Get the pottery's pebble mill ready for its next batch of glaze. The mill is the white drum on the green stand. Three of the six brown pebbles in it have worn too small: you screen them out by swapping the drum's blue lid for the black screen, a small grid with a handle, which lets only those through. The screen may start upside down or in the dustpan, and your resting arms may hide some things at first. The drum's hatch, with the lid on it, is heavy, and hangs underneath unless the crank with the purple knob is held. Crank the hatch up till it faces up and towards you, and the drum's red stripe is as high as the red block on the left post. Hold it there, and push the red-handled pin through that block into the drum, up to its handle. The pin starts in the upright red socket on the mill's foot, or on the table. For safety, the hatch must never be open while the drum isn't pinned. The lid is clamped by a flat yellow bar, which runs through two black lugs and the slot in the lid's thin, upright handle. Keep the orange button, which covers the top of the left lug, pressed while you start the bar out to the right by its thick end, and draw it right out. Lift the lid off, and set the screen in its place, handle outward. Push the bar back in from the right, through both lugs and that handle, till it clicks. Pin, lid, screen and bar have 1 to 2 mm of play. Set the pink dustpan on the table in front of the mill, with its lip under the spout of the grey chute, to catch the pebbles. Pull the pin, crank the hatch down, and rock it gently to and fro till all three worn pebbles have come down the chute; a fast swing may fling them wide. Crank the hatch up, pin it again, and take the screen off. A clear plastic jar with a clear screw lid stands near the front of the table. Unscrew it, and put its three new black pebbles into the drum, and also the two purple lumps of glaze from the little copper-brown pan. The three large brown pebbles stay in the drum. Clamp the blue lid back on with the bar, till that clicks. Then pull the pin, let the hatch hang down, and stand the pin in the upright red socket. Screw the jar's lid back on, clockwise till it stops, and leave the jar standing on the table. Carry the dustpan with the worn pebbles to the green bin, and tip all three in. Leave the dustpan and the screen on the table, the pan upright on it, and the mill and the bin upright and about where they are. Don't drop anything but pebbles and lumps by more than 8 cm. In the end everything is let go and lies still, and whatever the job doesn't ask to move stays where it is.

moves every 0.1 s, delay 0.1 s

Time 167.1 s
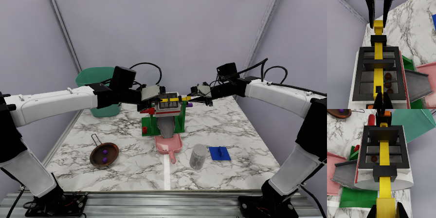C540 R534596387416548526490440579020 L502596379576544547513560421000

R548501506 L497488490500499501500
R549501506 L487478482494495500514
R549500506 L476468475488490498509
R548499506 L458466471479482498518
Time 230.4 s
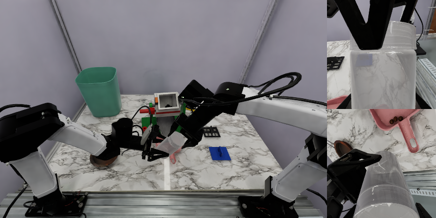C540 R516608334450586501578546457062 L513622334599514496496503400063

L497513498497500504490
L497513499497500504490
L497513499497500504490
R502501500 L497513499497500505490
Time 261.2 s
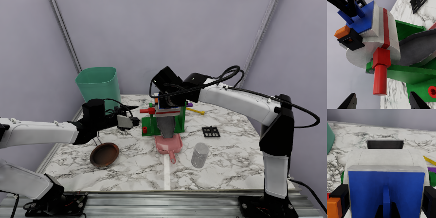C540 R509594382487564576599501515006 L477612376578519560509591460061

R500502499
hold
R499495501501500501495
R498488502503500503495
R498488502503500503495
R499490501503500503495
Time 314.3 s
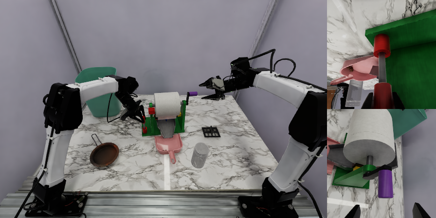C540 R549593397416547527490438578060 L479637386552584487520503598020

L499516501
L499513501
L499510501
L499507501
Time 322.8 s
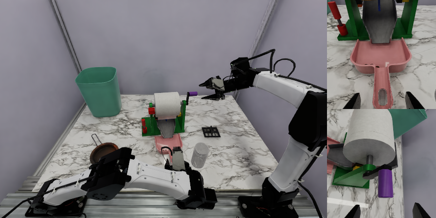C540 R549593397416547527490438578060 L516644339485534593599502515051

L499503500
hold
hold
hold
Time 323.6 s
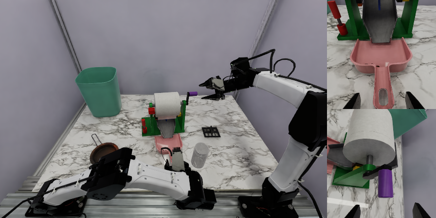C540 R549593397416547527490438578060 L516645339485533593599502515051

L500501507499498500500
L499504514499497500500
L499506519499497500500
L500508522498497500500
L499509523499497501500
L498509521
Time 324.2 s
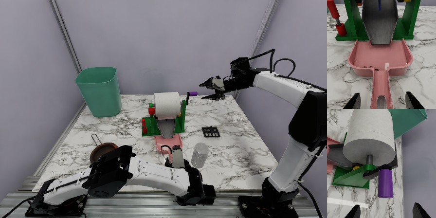C540 R549593397416547527490438578060 L516646343484534593599501516051

L497509518
L497510517
L499505513
L501499510
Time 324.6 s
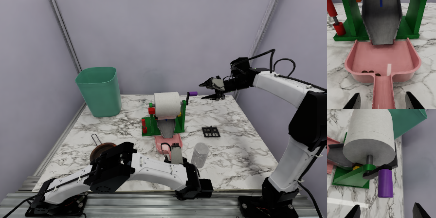C540 R549593397416547527490438578060 L515650347482534592598504517051

L502495507500500498483
L501495505500500498483
L501494505500500499489
L501491505
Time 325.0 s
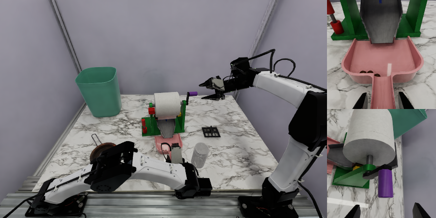C540 R549593397416547527490438578060 L515651348483534592598504517034

L501491505
L501491504
L501492502500499498483
L501495500500500499483
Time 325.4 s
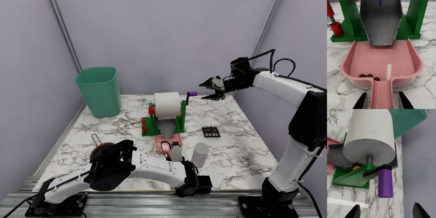C540 R549593397416547527490438578060 L515650349483534592598504517031

L501498499500500499489
L501499499500500499494
L501499499500500499494
L501499499500500499494
L501499499500500499477
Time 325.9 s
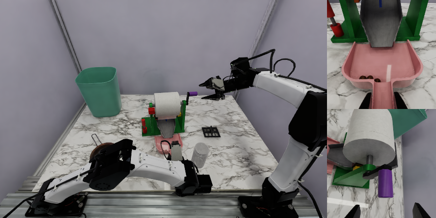C540 R549593397416547527490438578060 L515649349483534592598503517024

hold
hold
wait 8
L501499497501500500490
L501499494503500500490
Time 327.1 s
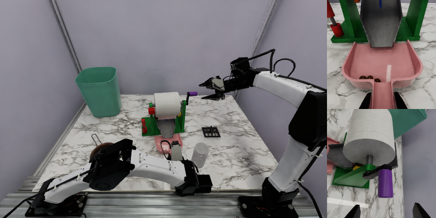C540 R549593397416547527490438578060 L515649349483535592598503517024

L500499491504500501490
L499502488505501503490
L497506484505502505490
L497507483506504505490
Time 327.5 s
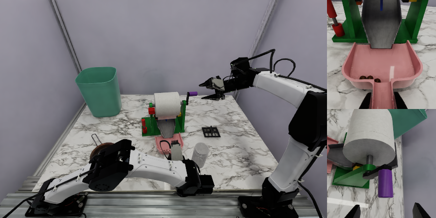C540 R549593397416547527490438578060 L516646347483535592598499519024

L495508483507504506490
L494509484507505506490
L489508484507506507490
L485508483506508507490
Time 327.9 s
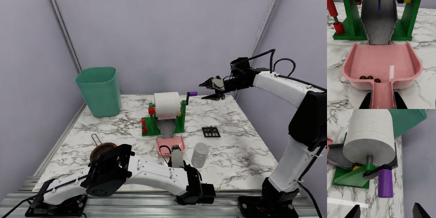C540 R549593397416547527490438578060 L516646342486533593599498515024

L486501482505509504490
L489493482505511501490
L491487483505513500490
L489486485505514501490
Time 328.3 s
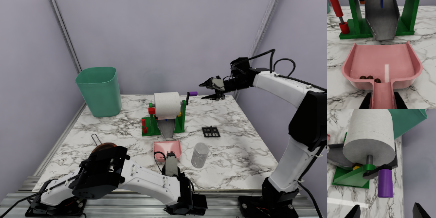C540 R549593397416547527490438578060 L511647336492531595600501508024

L487483487506516501490
L487479488506517501490
L486473490507517501490
L488466492508517500490
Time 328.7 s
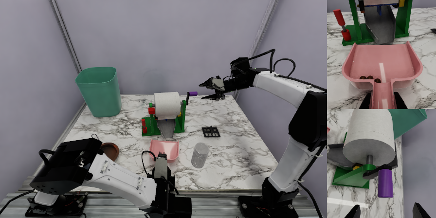C540 R549593397416547527490438578060 L504640332506530595600502493024

L488461496509516500490
L486458498510515500490
L487455500510514500490
L486454501510514500490
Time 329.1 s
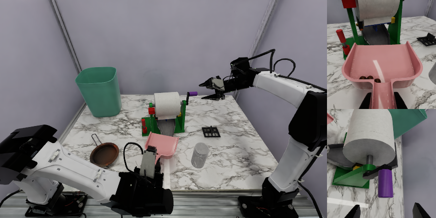C540 R549593397416547527490438578060 L498627330522525594597499477024

L486453505509513501490
L486454508508512502490
L489454513507512503490
L489457519507510504490
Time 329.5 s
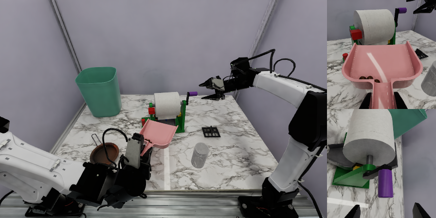C540 R549593397416547527490438578060 L491608331534516593594496466024

L490460522507510505490
L493462522507510505490
L493464524507510506490
L494465525506510505490
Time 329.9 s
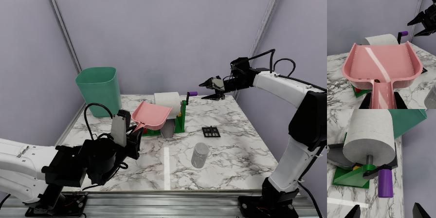C540 R549593397416547527490438578060 L484590339538510592593496463024

L491467529506509505490
L489467532506508504490
L486474535505506504490
L485481538505505504490
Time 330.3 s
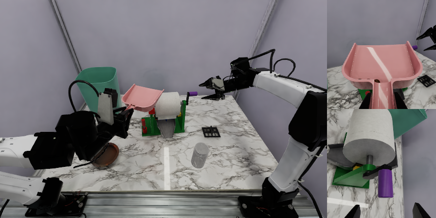C540 R549593397416547527490438578060 L474578350537505593593497464024

L484487539504504504490
L484490541504504504490
L483489541504504502490
L483487541505504501490
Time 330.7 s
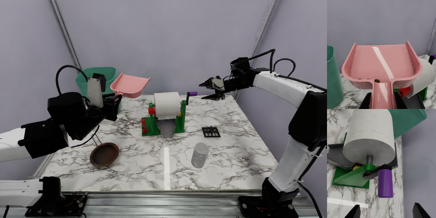C540 R549593397416547527490438578060 L461574364530504595596500470024

L482487539505503500490
L481486538506503500490
L480487537506502500490
L478489537507502500490
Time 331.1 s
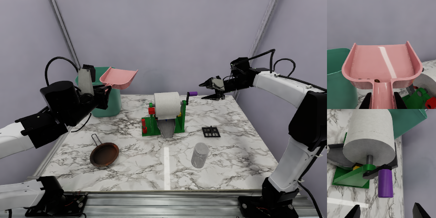C540 R549593397416547527490438578060 L447572376522503598598500478024

L476490535507501500490
L474489533508500499490
L472491530508499499490
L471493528509499500490
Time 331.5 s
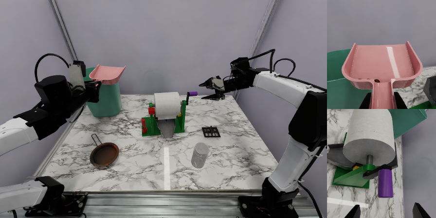C540 R549593397416547527490438578060 L433573386513503599599500487024

L469495527508498500490
L467498528508497501490
L466503528507497501490
L465506528506497502490
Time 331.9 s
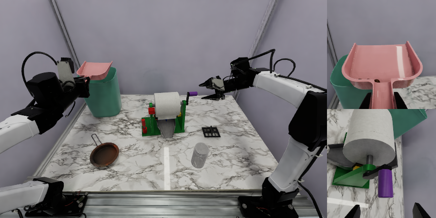C540 R549593397416547527490438578060 L418572392502500600600499498024

L470506526506498502490
L475506524506499502490
L489503518506502502490
L499501513506504502490
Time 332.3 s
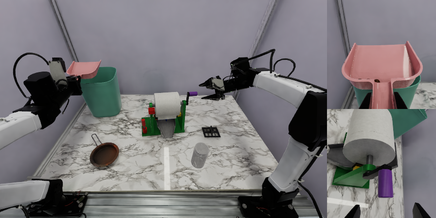C540 R549593397416547527490438578060 L405574398493500600600498507024

L506499509505505502490
L507499508505505502490
L507501508504505502490
L507501508504505502490
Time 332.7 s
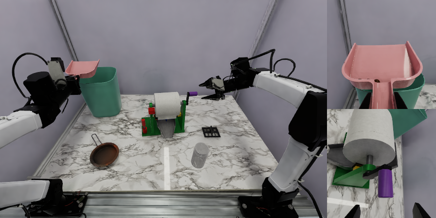C540 R549593397416547527490438578060 L404574399493498600600498507024

L506501507504504502490
L504499504504503502490
L501494502504502502490
L500491500504501501490
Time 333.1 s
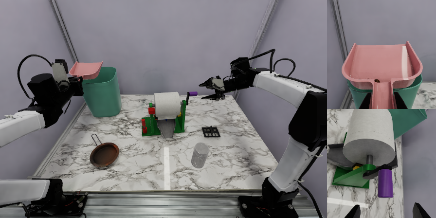C540 R549593397416547527490438578060 L406576401497498600600499503024

L499492500503500501490
L499496500
hold
hold
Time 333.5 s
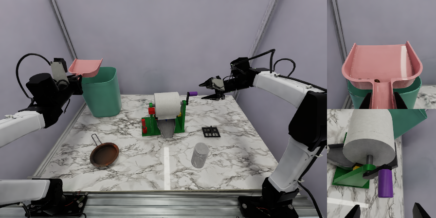C540 R549593397416547527490438578060 L406574401498494600600501502024

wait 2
L499497501492499499490
L499493501485499500490
L499488501478499500490
L499487500474499500490
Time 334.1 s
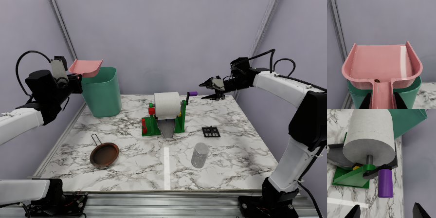C540 R549593397416547527490438578060 L406572401498500600600501502024

L499499500469499500490
L499512500464499500490
L499523500463499500490
L499526498464499500490
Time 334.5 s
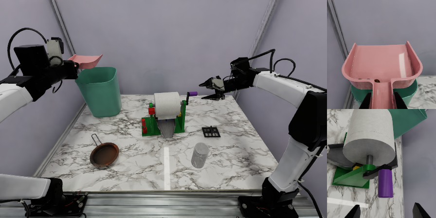C540 R549593397416547527490438578060 L406562404497519598600501503024

L499526497466499500490
L499524498467499500490
L499519499468500500490
L499516499468500500490
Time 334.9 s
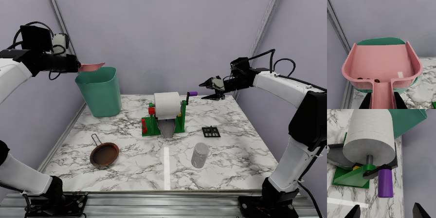C540 R549593397416547527490438578060 L406565408497545589600501502024

L499516497470500500490
L500517494471500500490
L501520486476500500490
L501519481482500500490
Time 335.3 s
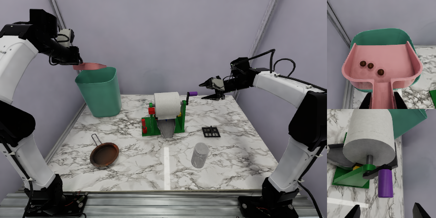C540 R549593397416547527490438578060 L405565413497562579600502502024

L500518477486500500490
L501510481491500500490
L501504486495500500490
L501501489497500500490
